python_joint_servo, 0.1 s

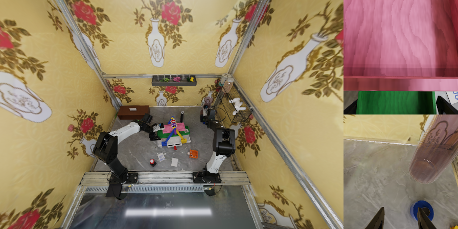R joints -8 104 64 1 -9 -9, 494 -354 127, 79 3 -61, 7 -100 3, 44. L joints -26 99 68 -38 31 48, 305 60 117, 7 -60 -80, -99 -16 4, 90. Camera -134 -53 893, 65 0 -76, 0 -100 -1
right.servo_j([-0.147, 1.817, 1.120, 0.010, -0.152, -0.165])
right.gripper.move(0.044)
left.servo_j([-0.457, 1.729, 1.190, -0.663, 0.537, 0.840])
left.gripper.move(0.090)

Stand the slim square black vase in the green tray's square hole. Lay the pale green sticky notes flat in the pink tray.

right.servo_j([-0.104, 1.829, 1.225, -0.215, -0.270, -0.341])
left.servo_j([-0.424, 1.664, 1.291, -0.822, 0.548, 0.878])
